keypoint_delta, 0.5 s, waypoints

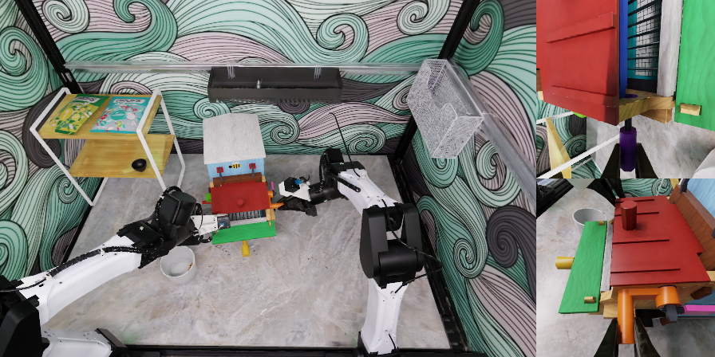R 36 717 507, -88 47 -2, -12 -20 97, 13. L -198 722 467, 16 68 71, 10 71 -70, 13. Camera 885, 0 76 65, 100 0 0

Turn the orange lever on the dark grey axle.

R500499500498499514502505488 L507500502498492506501511488
